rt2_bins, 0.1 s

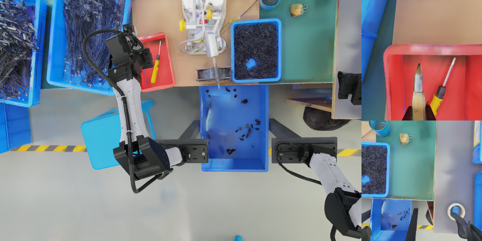R 270 -270 323, 47 0 -88, 2 -100 1, 92. L 378 342 95, 34 4 -94, 13 -99 0, 11. Camera 257 61 1032, -12 16 -98, -4 -99 -16

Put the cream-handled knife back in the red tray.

0 128 128 128 128 128 128 0 128 128 118 128 127 128 255
